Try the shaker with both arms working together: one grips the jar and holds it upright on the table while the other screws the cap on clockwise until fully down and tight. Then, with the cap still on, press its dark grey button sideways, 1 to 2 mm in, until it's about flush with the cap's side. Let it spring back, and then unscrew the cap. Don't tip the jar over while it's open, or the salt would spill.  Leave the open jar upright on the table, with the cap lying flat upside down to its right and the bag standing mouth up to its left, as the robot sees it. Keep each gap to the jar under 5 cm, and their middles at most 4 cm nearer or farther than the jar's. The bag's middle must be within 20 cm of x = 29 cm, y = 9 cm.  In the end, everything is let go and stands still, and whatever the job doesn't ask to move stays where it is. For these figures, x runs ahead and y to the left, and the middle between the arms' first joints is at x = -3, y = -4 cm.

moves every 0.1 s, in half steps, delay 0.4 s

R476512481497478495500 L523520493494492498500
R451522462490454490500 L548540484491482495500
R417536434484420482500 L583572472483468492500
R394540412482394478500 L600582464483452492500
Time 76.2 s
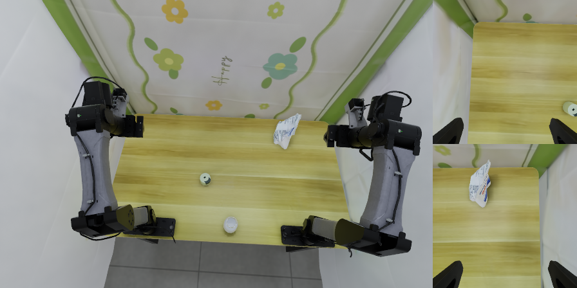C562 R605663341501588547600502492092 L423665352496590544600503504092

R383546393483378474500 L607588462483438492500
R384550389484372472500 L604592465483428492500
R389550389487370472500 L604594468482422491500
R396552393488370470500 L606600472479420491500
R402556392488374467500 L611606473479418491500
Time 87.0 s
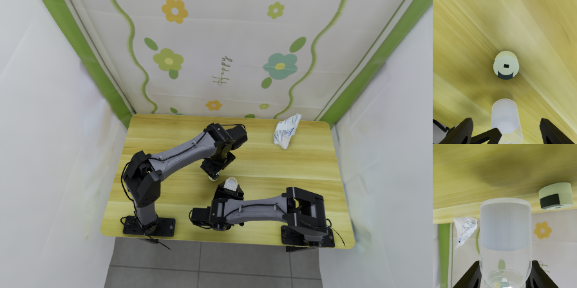C562 R510711321523553582406490533050 L500708331497600495568506573072

R507534498500500487490 L510510520507502495500
R507534498500498487490 L508510516505502497500
R507532498500498487490 L505510517
R507532498500500487490 L505510517
R508530496499500489490 L503510512
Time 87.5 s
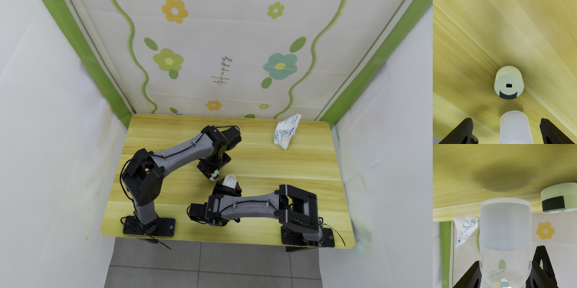C562 R509713324526551582406493535050 L497715333496600494571507570072

R508520496499500492490 L501510508
R507506498 L501508506
R504500498 L499506504
L498504503
L497504500
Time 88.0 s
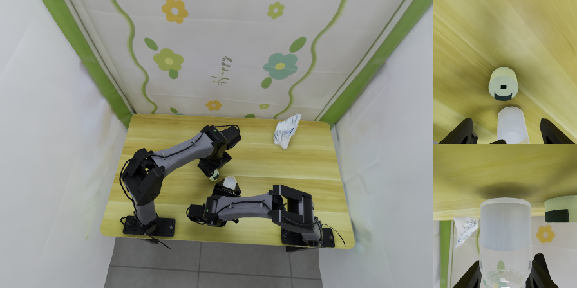C562 R510717324529550582406497535050 L498715335498600496572504570072

L497504500
L498504499
L498504499
L498504499
L498504499
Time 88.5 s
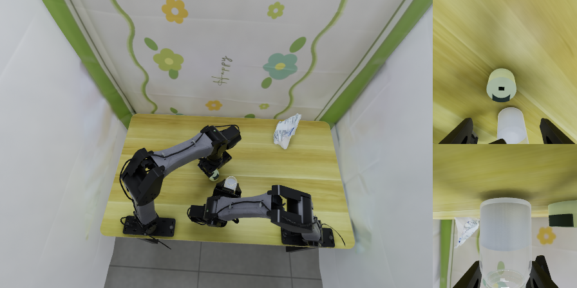C562 R510718324529549582406498535050 L498715335498600497572503570072

L498504499
hold
hold
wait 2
L497522498
L494544498499498502500
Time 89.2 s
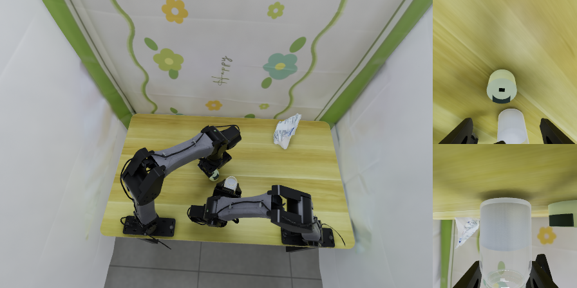C562 R510718324529549582406498535050 L498716335498600497572504570072

L494562498
L501566506500498500500
L508556509
L513548513505498494500
L514526511505498494500
L514510511505498494500
L513500510505498494500
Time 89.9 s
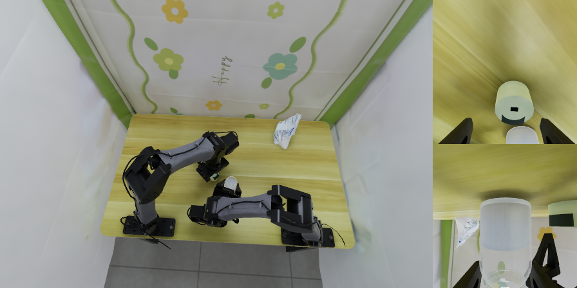C562 R510718324529549582406498535050 L495726333494600493571509570072

L509498507504498495500
L506498505
L505498504
L503498502
hold
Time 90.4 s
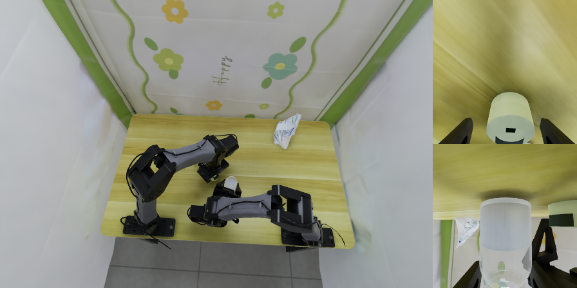C562 R510718324529549582406498535050 L496731334495600495571507570072

hold
hold
L500498500500498500462
L500498500500498500462
L500498500500500500480
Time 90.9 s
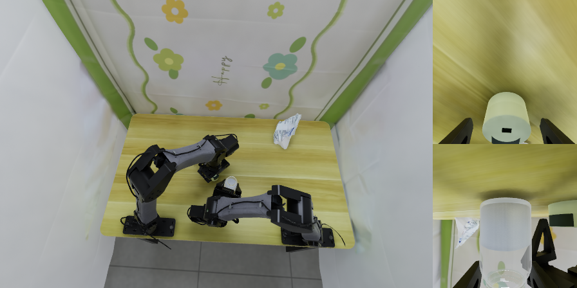C562 R510718324529549582406498535050 L497731335496600495571506570072

L500498500500500500490
L500498500500500500490
L500498500500500500490
hold
hold
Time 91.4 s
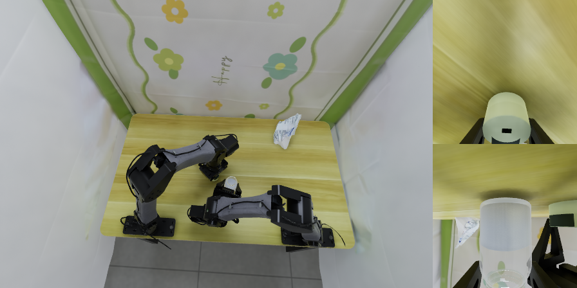C562 R510718324529549582406498535050 L497731335496600495571506570045

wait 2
L503464500500498500490
L507432498
L512384494498496499490
L519350489501494498490
L536352467500490500490
L549370444495488503490
L552422421492490507490
L548472413489490511490
L533514416488490516490
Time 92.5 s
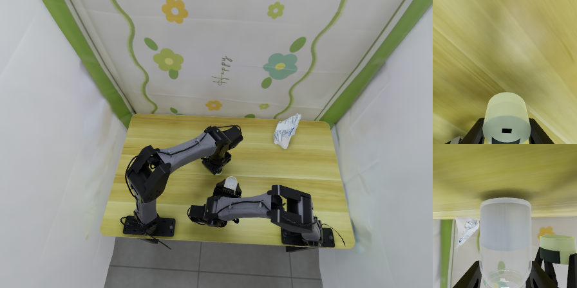C562 R510718324529549582406498535050 L501716337499600498568502573045

L531524425489492514490
L521512450494492508490
L511502473496494505490
L504498488498496503490
L502498491
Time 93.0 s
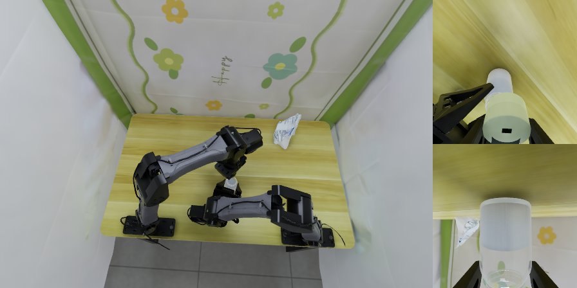C562 R510718324529549582406498535050 L513703326500600497565502576045

L502498491
L502498491
L502500491
L502502491
L501502493
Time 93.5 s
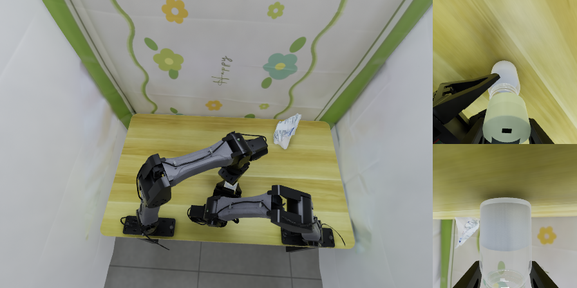C562 R510718324529549582406498535050 L515704322499600497563504578045

L499500494
L500500497
hold
hold
L500512500
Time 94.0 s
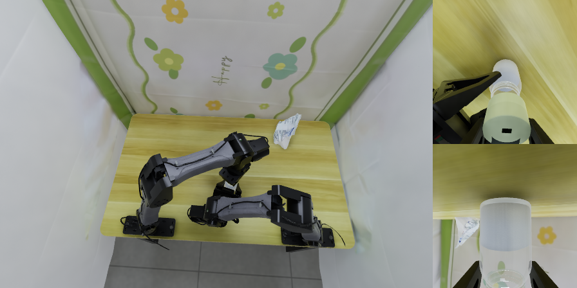C562 R510718324529549582406498535050 L515704321497600496563505577045

L502524501
L502534501
L503542502
L508536503
L509532505
L504532501
L504532501
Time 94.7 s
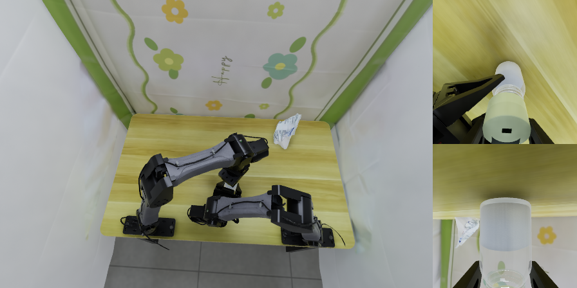C562 R510718324529549582406498535050 L514706321495600495563507577045

L504532501
L504532498
L503530500
L503528500498534499490
R496494502 L502526501498566499490
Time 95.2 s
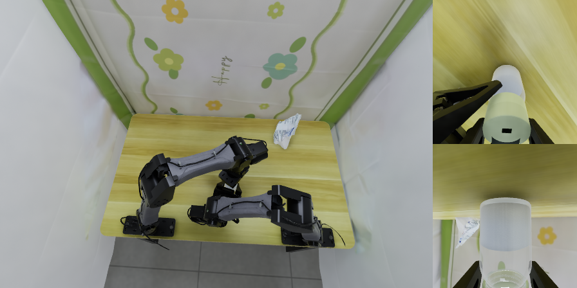C562 R511718324529550582406498535050 L515710321496600496563506577045

R496492505 L500524503498594499490
R496492505 L502524501498610499490
R496494505 L502524501498616499490
R495494503 L500524503498620499490
R495494503 L500524503498622499490
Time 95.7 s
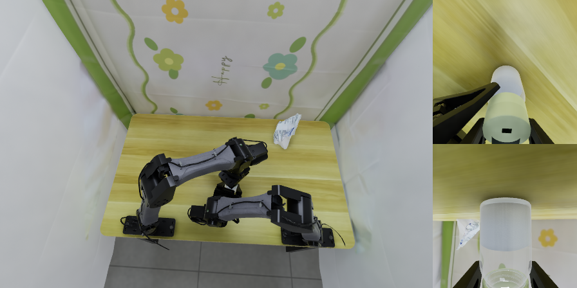C562 R511719323530551581406499535050 L515711321496600496574506567045

R496494505 L502524501498624499490
R496494505 L502524501498624499490
R496494505 L502524501498624499490
R498494503 L502524501497624500490
R498494503 L502524501497624500490
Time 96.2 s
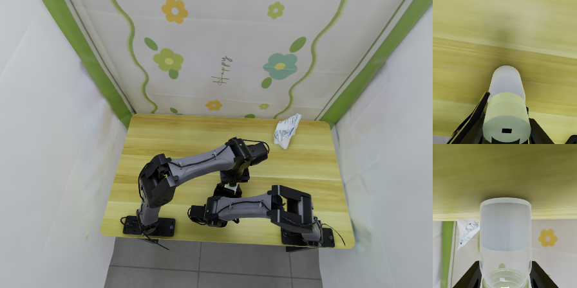C562 R511719323530551581406499535050 L514711320494600500600506507045

R496494502 L502524501497626500490
R498494503 L502524501497628500490
R496494502 L500500500500500500490
R494496498501494496490 L500500500500500500490
R492496497501494496490
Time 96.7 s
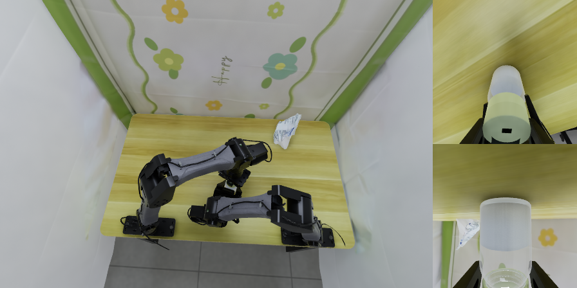C562 R511718324530551581407498536050 L513711321495600503583506445045

R495500496 L501504498
R497502498 L501506498
R497502498 L501506498
R497502498497498498516 L503506500
R497502498497498498516 L503506500
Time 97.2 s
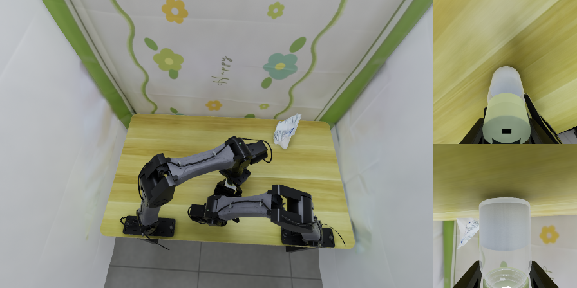C562 R511718325530549582407496536050 L513711322495600505577507437045

R499506494494500501512 L504506498
R510524490486506504500 L504504498
R510526490488508506500 L506504499
R510526490488508506500 L506504499
R510524490488508506500 L504502501500542497490
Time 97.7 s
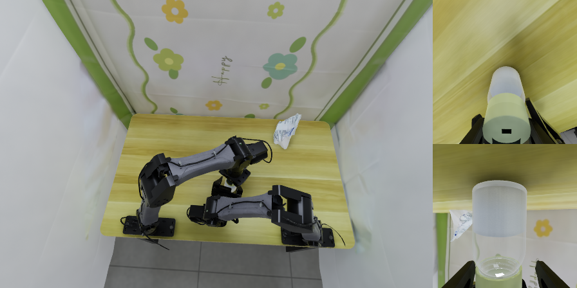C562 R509715325528544585405498532065 L513711322494600505577507437045

R510524490488506506500 L506500502501584496490
R509512492499504502500 L504500501500616497490
R508500496510500497500 L503500500500634497490
R506484499525496491500 L498500499498642499490
R504468501537490486500 L497500498497644500490
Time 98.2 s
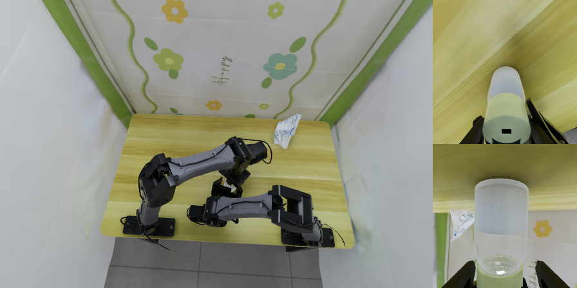C562 R509715325528544585405498532065 L512711322494600505575508434045

R505466504541488484500 L492500497496606502490
R504470508539488480500 L491500495496566502490
R505484509532492479500 L491500495494532501490
R504496508522494479500 L491500495494516501490
R501504506514494483500 L491500495494508501490
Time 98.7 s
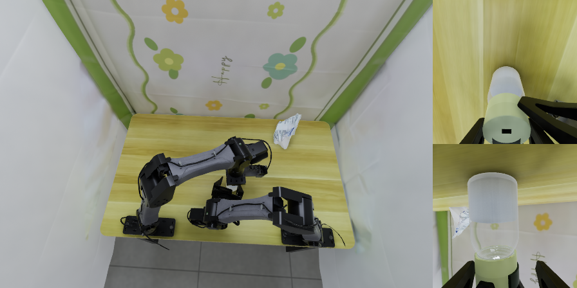C562 R509711324526539588405493531065 L514711324501600508501508400045

R499510502508496486500 L491500495494502501490
R497514500506496487500 L491500495494500501490
R497514500506496487500 L491500495494500501490
R497514500504498488500 L491500495
R498512499501498493500 L491500495
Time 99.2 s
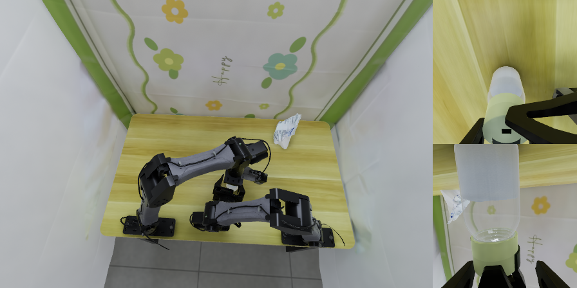C562 R510707325525526593404492528065 L514711325503600508480508402045

R498506499 L491500495
L494500495
L494500495
L494500495
R502504497496502502500 L495500496
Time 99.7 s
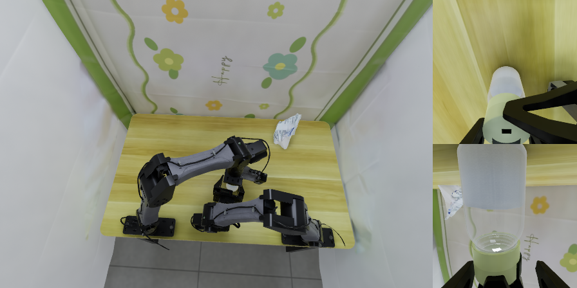C562 R510709325525522594404497526065 L514711325503600507479507402045

R508508493 L494500498
R512512491494504501500 L494500498
R516516492492504501500 L495500496
R518516494493504499500 L495500496
R518516494493506499500 L495500496
R514514496493506502500 L495500496
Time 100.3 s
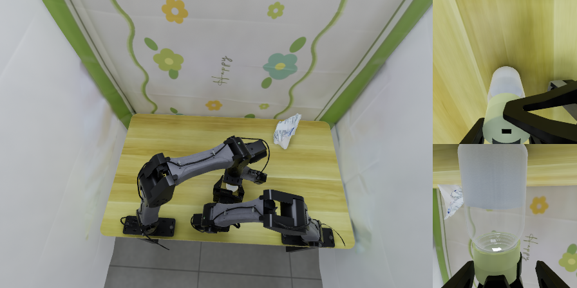C562 R510709325524522595403498526065 L514711325503600506479507402045

R512512494493506502500 L495500496
R512512494492504501500 L497500498
R514512496492504501500 L497500498
R511512496493504502500 L497500498
R507506498495504503500
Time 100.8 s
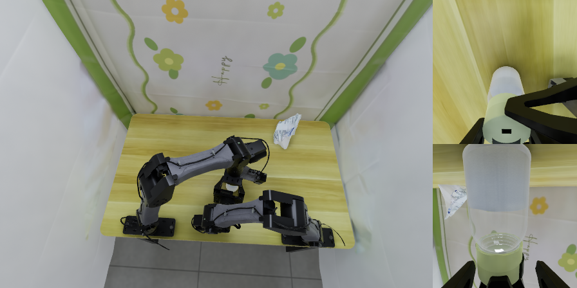C562 R510709324524521595403498525065 L514711325503600506479507402045

hold
hold
hold
R499496502
R499496502
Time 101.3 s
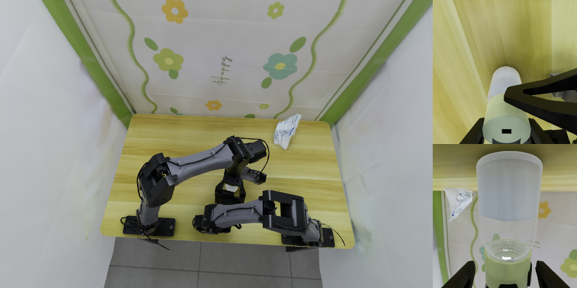C562 R512711324526524593404500527065 L513711324503600505479506402045

R499494502
R499496502
hold
L502500504
L502500504
